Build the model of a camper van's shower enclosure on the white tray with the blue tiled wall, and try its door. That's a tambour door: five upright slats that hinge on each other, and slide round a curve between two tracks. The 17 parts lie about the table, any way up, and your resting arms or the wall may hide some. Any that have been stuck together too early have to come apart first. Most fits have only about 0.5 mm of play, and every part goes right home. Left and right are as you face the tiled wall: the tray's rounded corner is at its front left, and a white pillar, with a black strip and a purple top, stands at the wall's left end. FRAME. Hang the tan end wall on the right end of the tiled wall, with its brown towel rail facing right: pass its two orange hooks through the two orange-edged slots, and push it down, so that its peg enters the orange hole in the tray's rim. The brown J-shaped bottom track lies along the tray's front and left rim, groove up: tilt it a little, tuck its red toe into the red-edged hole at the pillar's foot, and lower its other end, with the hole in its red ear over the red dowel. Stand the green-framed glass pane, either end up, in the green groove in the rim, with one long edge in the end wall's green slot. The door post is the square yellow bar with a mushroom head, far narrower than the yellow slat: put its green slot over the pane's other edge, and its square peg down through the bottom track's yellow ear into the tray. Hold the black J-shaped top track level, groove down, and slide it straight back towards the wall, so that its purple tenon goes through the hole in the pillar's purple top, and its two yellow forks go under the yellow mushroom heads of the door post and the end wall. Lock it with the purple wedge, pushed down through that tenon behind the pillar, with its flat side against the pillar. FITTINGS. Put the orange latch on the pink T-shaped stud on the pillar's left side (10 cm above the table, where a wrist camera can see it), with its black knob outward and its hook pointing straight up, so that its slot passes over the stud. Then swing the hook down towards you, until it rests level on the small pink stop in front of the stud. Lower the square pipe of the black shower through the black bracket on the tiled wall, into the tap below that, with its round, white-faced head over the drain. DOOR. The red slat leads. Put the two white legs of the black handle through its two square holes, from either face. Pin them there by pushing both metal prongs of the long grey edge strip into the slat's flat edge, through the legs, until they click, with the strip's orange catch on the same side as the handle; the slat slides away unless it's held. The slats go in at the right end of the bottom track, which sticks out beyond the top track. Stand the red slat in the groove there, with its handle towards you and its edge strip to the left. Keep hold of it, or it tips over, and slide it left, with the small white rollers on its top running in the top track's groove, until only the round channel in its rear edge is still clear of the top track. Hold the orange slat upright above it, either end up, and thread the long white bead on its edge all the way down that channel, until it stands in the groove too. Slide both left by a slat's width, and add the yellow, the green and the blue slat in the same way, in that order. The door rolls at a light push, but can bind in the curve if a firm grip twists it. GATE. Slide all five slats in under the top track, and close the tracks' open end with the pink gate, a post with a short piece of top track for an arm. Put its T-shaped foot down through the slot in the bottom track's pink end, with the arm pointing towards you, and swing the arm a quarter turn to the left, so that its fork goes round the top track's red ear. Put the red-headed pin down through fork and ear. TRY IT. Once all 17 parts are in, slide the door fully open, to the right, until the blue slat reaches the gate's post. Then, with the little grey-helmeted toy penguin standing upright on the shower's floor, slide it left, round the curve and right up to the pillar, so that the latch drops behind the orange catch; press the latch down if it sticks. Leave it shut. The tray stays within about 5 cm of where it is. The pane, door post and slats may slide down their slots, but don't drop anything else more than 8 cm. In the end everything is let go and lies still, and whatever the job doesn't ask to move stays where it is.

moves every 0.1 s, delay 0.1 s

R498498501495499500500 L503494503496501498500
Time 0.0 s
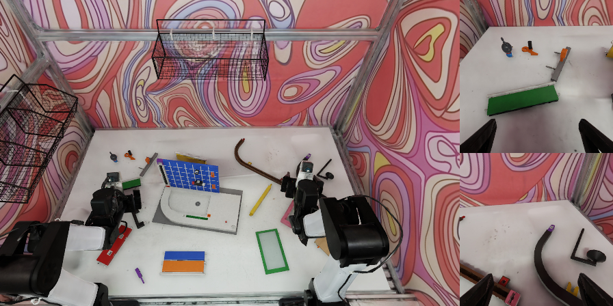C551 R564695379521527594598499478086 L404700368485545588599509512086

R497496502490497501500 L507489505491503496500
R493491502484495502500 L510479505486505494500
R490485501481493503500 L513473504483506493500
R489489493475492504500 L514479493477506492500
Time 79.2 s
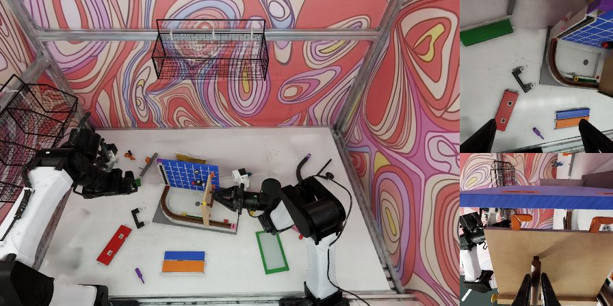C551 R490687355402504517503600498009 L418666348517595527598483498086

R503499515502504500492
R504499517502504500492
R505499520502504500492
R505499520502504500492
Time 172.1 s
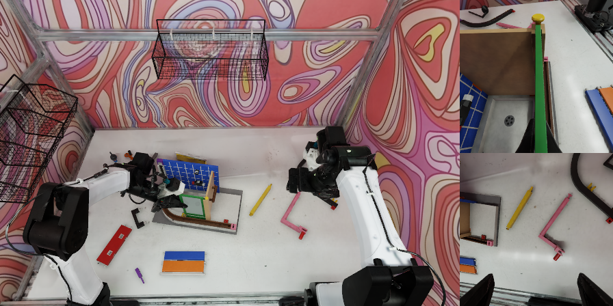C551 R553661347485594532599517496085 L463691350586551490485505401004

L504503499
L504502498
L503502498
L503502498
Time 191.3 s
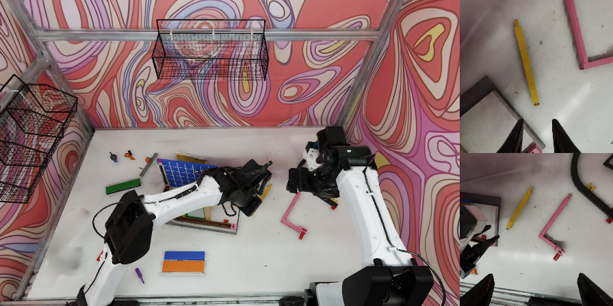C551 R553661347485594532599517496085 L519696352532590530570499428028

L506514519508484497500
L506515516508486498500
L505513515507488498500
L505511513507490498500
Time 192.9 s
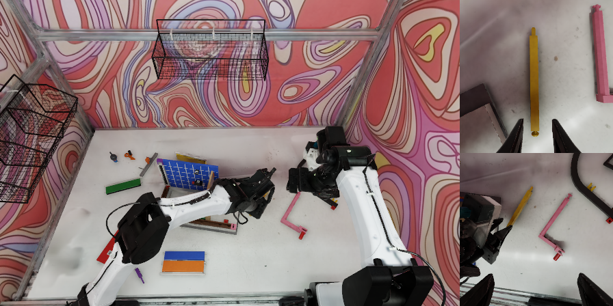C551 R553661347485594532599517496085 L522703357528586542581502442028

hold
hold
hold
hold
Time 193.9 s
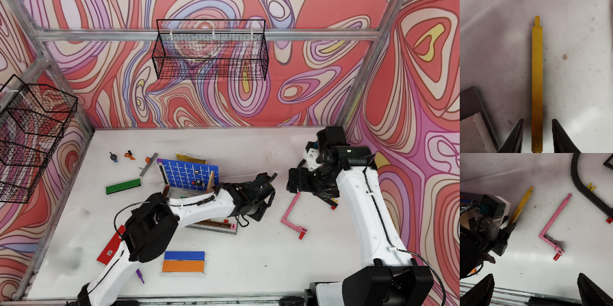C551 R553661347485594532599517496085 L523713359526587542582503443028

L505507507
L505504507
L503501507
L502501506
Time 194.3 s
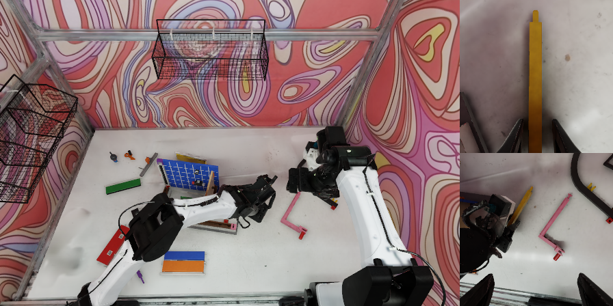C551 R553661347485594532599517496085 L524715359527587542582503443028

L501501504
L500501504
L500501504499500500472
L500501504499500500472
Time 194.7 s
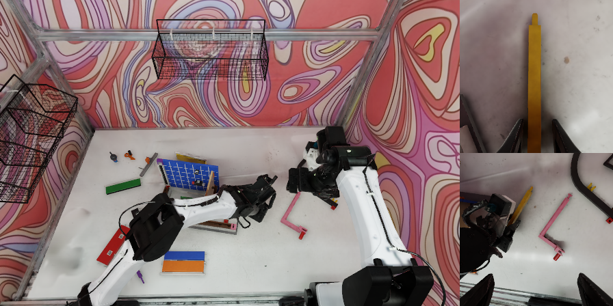C551 R553661347485594532599517496085 L524715360527586543582503443011

L500501503499501500489
L498501501498501500490
L498501500499501500490
L498494500
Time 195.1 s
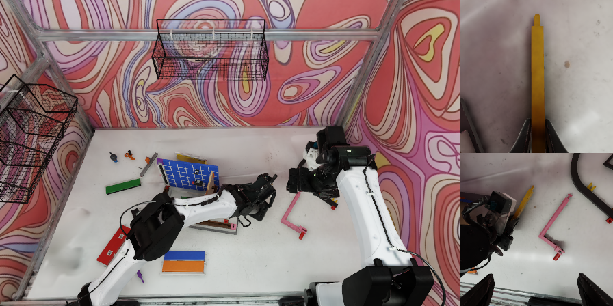C551 R553661347485594532599517496085 L524715361528586542582502443012

L498488499
L497477499
L498467499
L499468499
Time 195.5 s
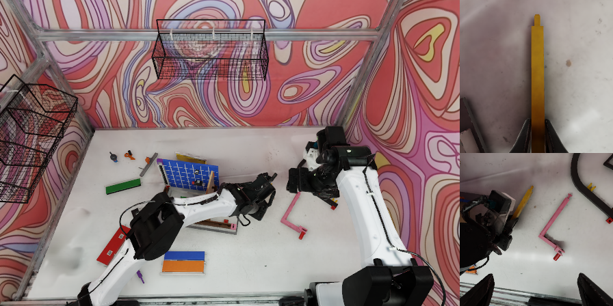C551 R553661347485594532599517496085 L523713361525588541582503443012

L502470500
L502475499
L503475500502500497490
L505474501503500496490
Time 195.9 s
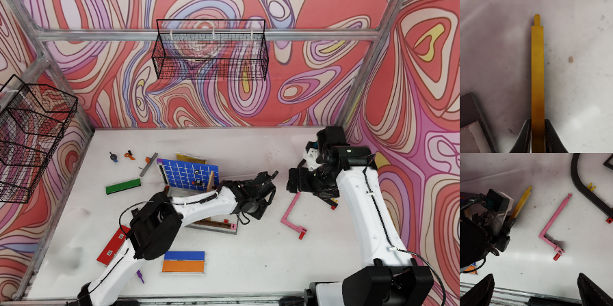C551 R553661347485594532599517496085 L522713360524589539582504443012

L506473502503500496490
L506475502503500496490
L505477502503500496490
L504482501502500497490
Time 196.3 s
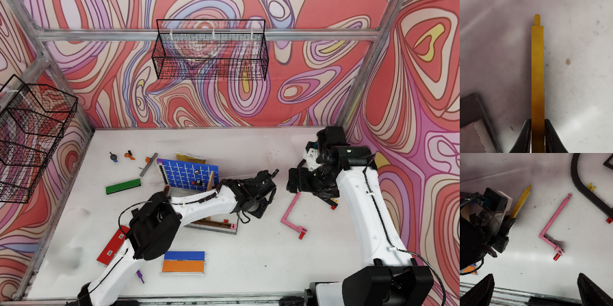C551 R553661347485594532599517496085 L523709361525588541582503443012

L502491500
hold
L499506498
L499506498
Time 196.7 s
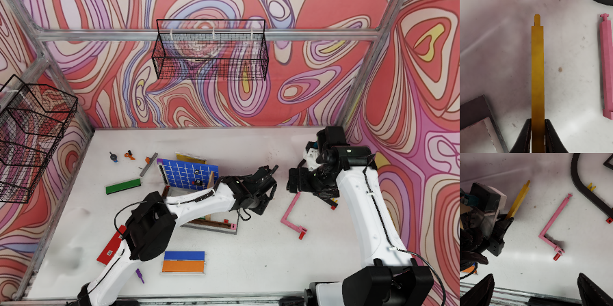C551 R553661347485594532599517496085 L524705361527587542582502443012

L499506498
L499506498
L499506498
L499505499
L499505499
L499505499
L499505499
L491493497495502499490
L483481495490503498490
L473464491484505494490
L464445491481505491490
L460433489479505487490
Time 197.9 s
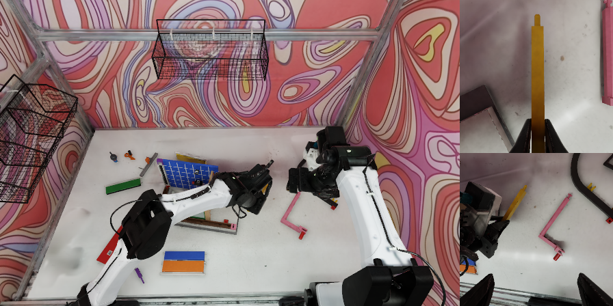C551 R553661347485594532599517496085 L518700360530590530581493442012

L460434483478506486490
L462445477476506485490
L463454473475506485490
L463460473474504485490
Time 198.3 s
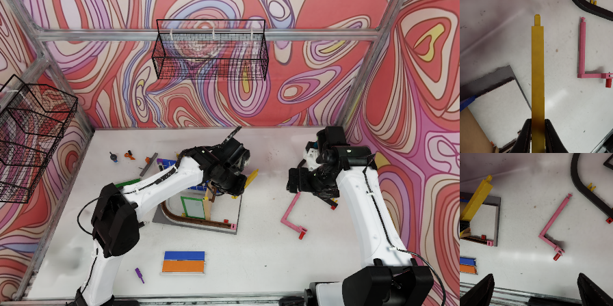C551 R553661347485594532599517496085 L505681359543589513578470445012

L462461473475503485490
L463461473475500484490
L465460472476499483490
L468459472476496483490
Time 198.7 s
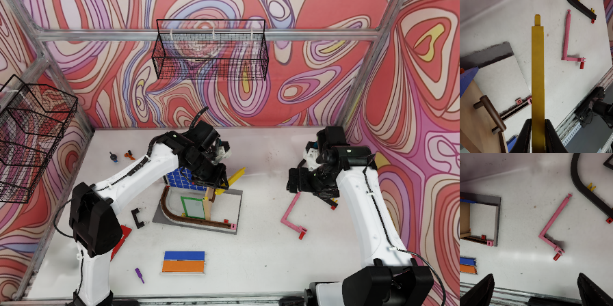C551 R553661347485594532599517496085 L490670355556583495574447459012

L470459473476495483490
L472460475476492484490
L472463476476490485490
L474469477475488488490
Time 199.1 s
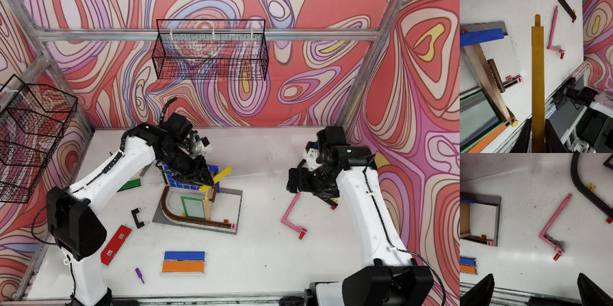C551 R553661347485594532599517496085 L481662352566574487571433476012

L476473478475487490490
L479479481475486492490
L481484483474485494490
L482488486474485496490
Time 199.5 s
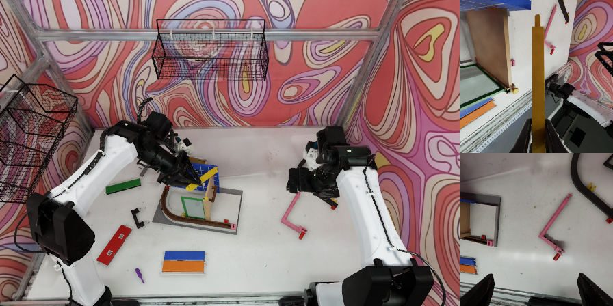C551 R553661347485594532599517496085 L473658349571568483569428500012

L483490488475485496490
L483493490475484497490
L483494490475483497490
L483495494476483497490
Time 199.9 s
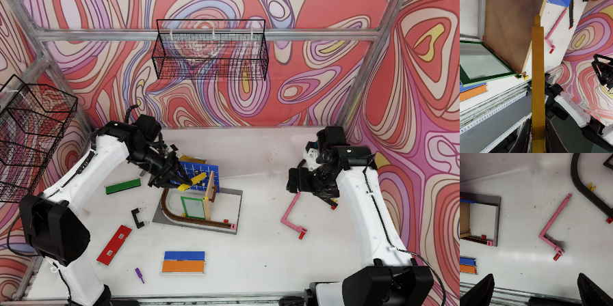C551 R553661347485594532599517496085 L466659348574565481567432530012

L483497497476482497490
L483500502477481497490
L483504504477481497490
L483505507479480497490
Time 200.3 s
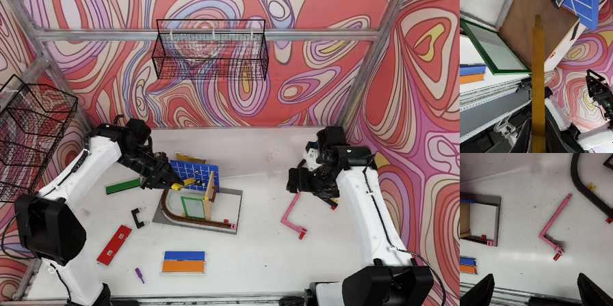C551 R553661347485594532599517496085 L460662349576563482561441552012

L482507511480479497490
L483510511481479497490
L484512510481479498490
L488515507480480497490
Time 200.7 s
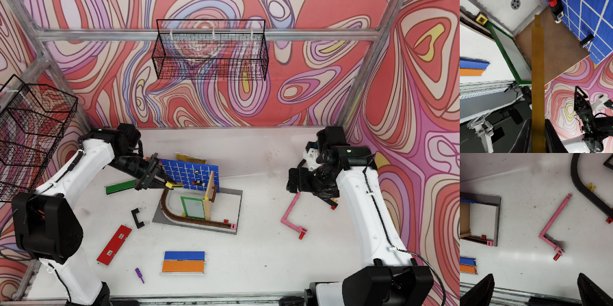C551 R553661347485594532599517496085 L454668352577562487550453573012

L490516506480481497490
L493517503479482496490
L495517502478482495490
L501517498477484493490
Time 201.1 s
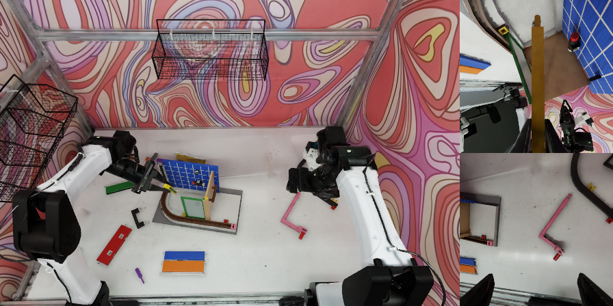C551 R553661347485594532599517496085 L450676353579561490535470589012

L504515495477486493490
L506511495481489493490
L508508496483491493490
L510506496485492493490
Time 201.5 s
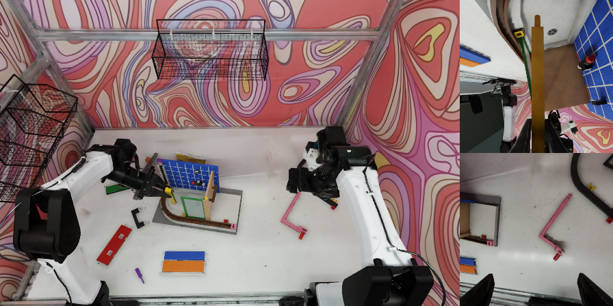C551 R553661347485594532599517496085 L451681352581558490525482595012

L511505495486494493490
L510505494487495493490
L510505493488496494490
L511505492487496494490
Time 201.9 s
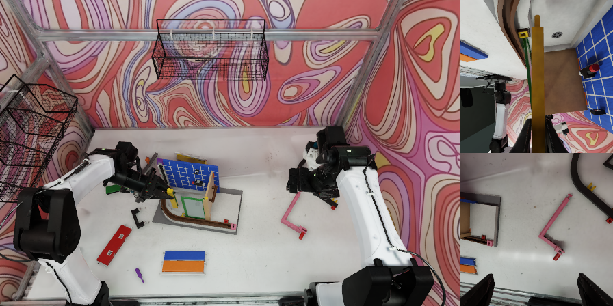C551 R553661347485594532599517496085 L452683351582556490520489597012

L511505492488496494490
L509502494490497494490
L506500495491497494490
L504499496493498495490
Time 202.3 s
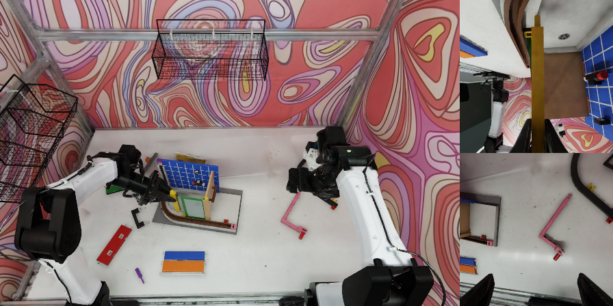C551 R553661347485594532599517496085 L453684351583555490517492598012

L504499495493499495490
L504499494493499495490
L504499494493499495490
L503500494494499496490
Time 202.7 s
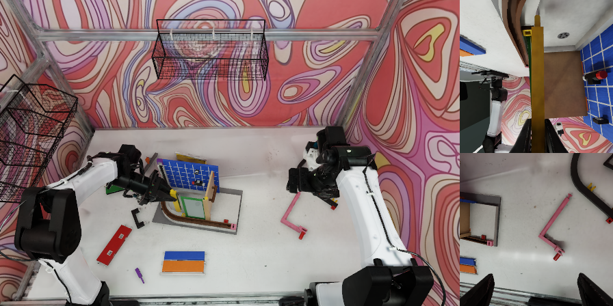C551 R553661347485594532599517496085 L454684350584553489517493598012

L502500496495500498490
L501500497497500499490
hold
hold
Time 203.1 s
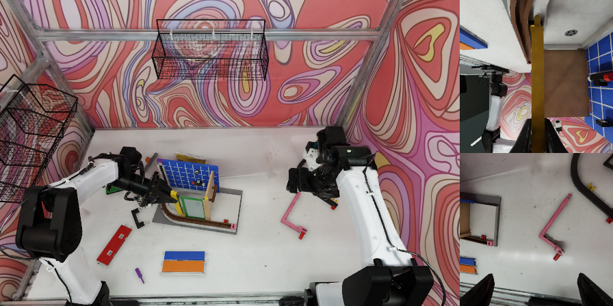C551 R553661347485594532599517496085 L454684349586550488516497599012

hold
hold
hold
hold
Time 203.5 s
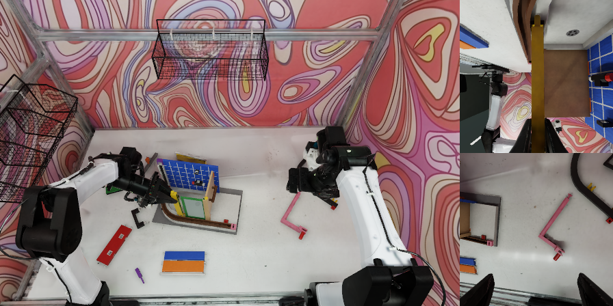C551 R553661347485594532599517496085 L455684349586550487516498599012

L502497501500502503490
L504495501501503506490
L503495502501503506490
L500498503501501505490
L497502502500500504490
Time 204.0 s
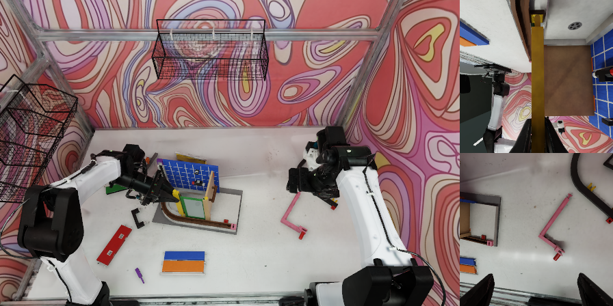C551 R553661347485594532599517496085 L457682349584552485519498598012

L496503502500500504490
L496503502501500503490
L497503503501500503490
L497502503502500502490
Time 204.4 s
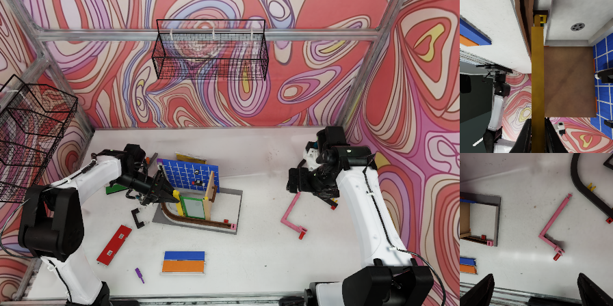C551 R553661347485594532599517496085 L456682348583553484519499598012

L498501503
L499500502
L499500502
hold
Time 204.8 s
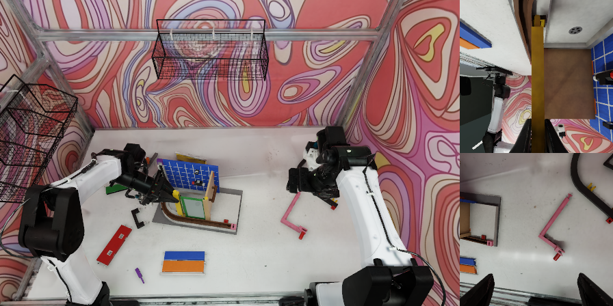C551 R553661347485594532599517496085 L456683349583554484519499598012

hold
L502500501
L504500500
L505499500500499499490
L505499499
L504498498
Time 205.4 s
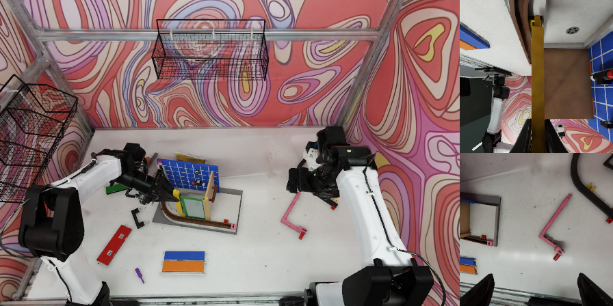C551 R553661347485594532599517496085 L456683350583554485519498598012

L504496497
L504497495
L504497494
L504498494500500498490
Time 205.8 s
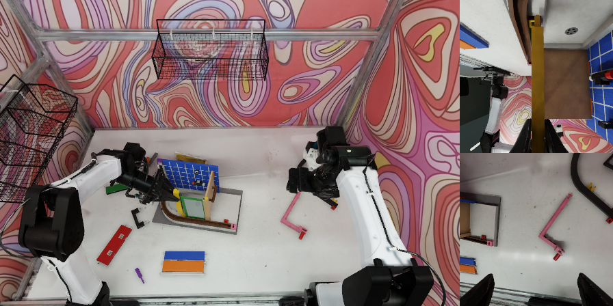C551 R553661347485594532599517496085 L456683350583554486518499598012

L505499493
L505499494
L506497496
L505497497500500496490
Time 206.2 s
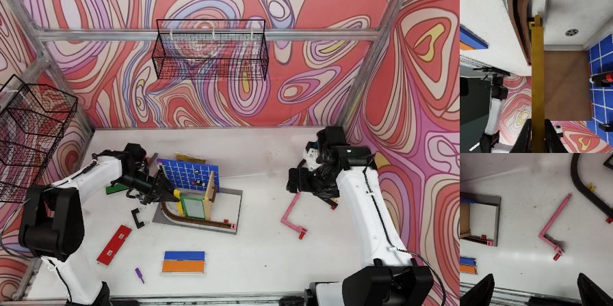C551 R553661347485594532599517496085 L457684350583554486518499598012

L504497497499500495490
L504497497499500495490
L504497495499501496490
L505498495499501496490
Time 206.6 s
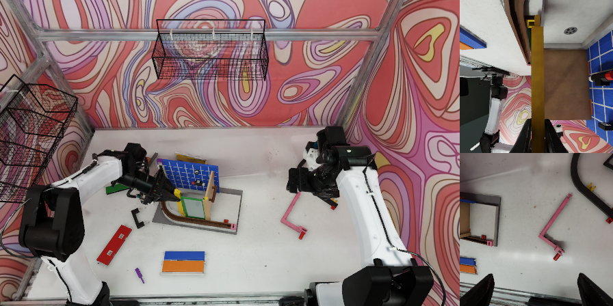C551 R553661347485594532599517496085 L457683350583554486518498598012

L505498495498501496490
L505498495498501496490
L504498495498501497490
L503498496499500497490
L503499496498500497490
L503498496499500497490
L504497496
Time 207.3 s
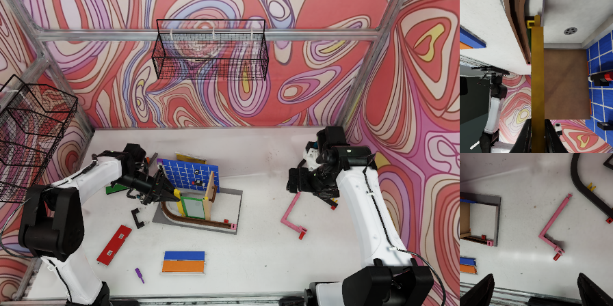C551 R553661347485594532599517496085 L457684350584553487517498599012

L504497496
L504497496
L504498496
L504497496
L504497496
L501497497
L498497497499501500490
L495497497499501501490
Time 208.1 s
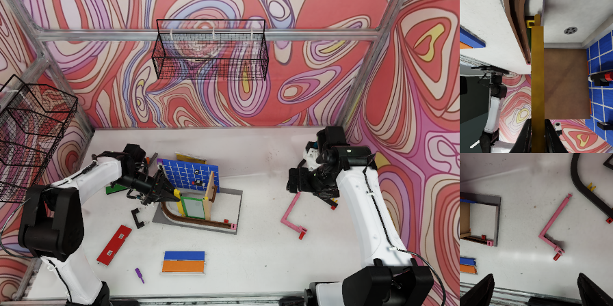C551 R553661347485594532599517496085 L457684350584552486517497598012

L492497498499500502490
L493497499
L494497500
L495497500
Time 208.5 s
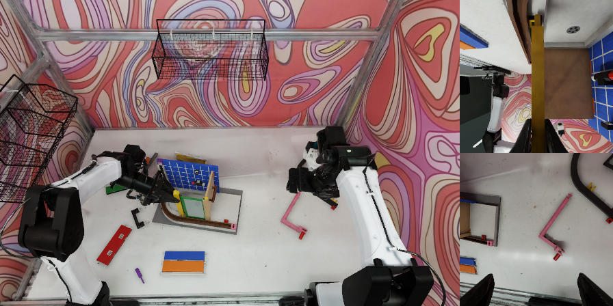C551 R553661347485594532599517496085 L456684349584552485519498598012

L495497501
L495497502
L495497502
L496497503
